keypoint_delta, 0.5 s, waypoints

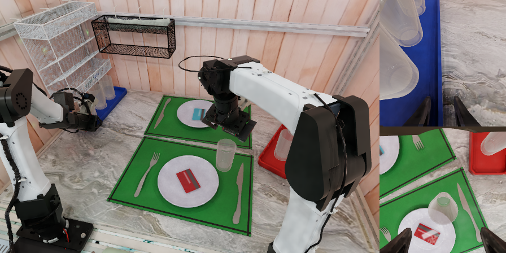R 120 446 474, 20 94 27, 80 0 -60, 91. L -404 605 707, 21 65 73, 96 0 -27, 30. Camera 627, 0 67 75, 100 0 0

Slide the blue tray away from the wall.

R500500500496501502504501497 L499501500492499504500499499
